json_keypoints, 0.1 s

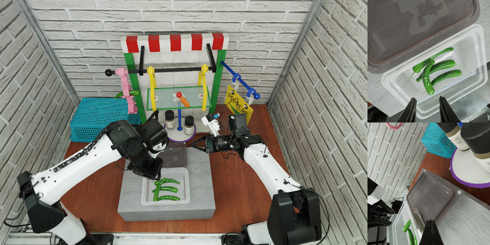R 307 -103 237, 18 90 -40, 49 -44 -75, 0. L 178 43 238, -5 -23 -97, -37 -90 24, 28. Camera -115 -57 903, 62 0 -78, 0 -100 1
{"right": {"points": [285.4, -210.8, 285.8, 301.6, -98.6, 244.9, 311.5, -107.4, 229.9]}, "left": {"points": [184.1, 70.6, 354.8, 169.0, 20.8, 244.0, 186.9, 64.2, 232.5]}}

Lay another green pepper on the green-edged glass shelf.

{"right": {"points": [285.6, -210.9, 285.9, 301.9, -98.8, 245.1, 311.7, -107.5, 230.0]}, "left": {"points": [182.5, 68.2, 347.5, 164.5, 23.1, 235.2, 182.1, 66.8, 225.2]}}
